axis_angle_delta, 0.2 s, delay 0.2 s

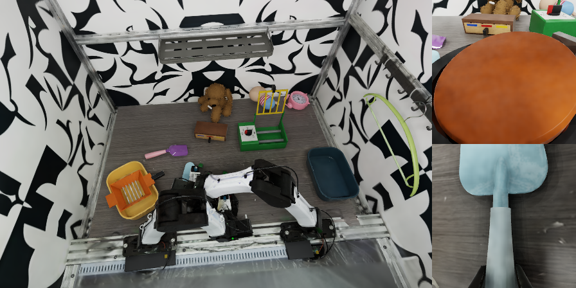R 180 149 20, 35 23 -91, -2 -97 -26, 23. L 168 8 37, 96 -5 -26, -5 -100 0, 62. Camera -181 50 940, 56 -3 -83, -8 -100 -2

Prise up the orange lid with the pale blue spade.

right position: 0.3 0.0 0.2; rotation: 0.40 -0.71 -0.57 1.6; gripper: 0.0
left position: 0.0 0.0 0.0; gripper: 2.1
